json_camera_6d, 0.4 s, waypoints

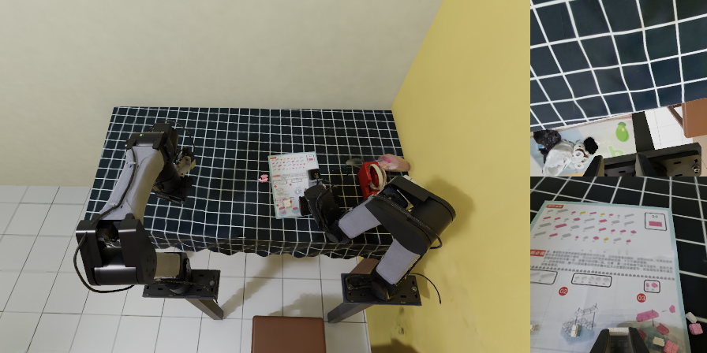R 145 48 976, -14 -42 90, 98 -18 8, 15. L -244 64 834, 1 53 85, 96 24 -16, 25. Camera 879, -1 -52 -85
{"right": {"position": [0.145, 0.048, 0.976], "rotation": [-0.127, -0.892, -0.433, 0.981, -0.177, 0.076], "gripper": 0.015}, "left": {"position": [-0.244, 0.064, 0.834], "rotation": [0.284, -0.813, 0.508, 0.959, 0.237, -0.158], "gripper": 0.025}}

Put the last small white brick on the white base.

{"right": {"position": [0.145, 0.050, 0.980], "rotation": [-0.119, -0.895, -0.430, 0.982, -0.169, 0.080], "gripper": 0.012}, "left": {"position": [-0.244, 0.064, 0.834], "rotation": [0.284, -0.813, 0.508, 0.959, 0.236, -0.158], "gripper": 0.026}}
